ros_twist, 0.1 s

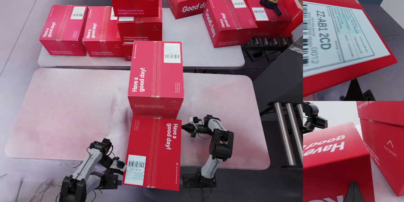R 317 -207 129, 15 98 -12, 96 -18 -23, 0. L 40 160 137, -50 -69 -53, -87 41 28, 0. Camera -17 0 1248, 42 -1 -91, -1 -100 1

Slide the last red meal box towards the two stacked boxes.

right_twist: {linear: {x: 0.011, y: 0.018, z: 0.000}, angular: {x: 0.00, y: -0.02, z: 0.06}}
right_gripper: {position: 0.000}
left_twist: {linear: {x: -0.009, y: 0.000, z: 0.001}, angular: {x: 0.01, y: -0.04, z: -0.09}}
left_gripper: {position: 0.000}
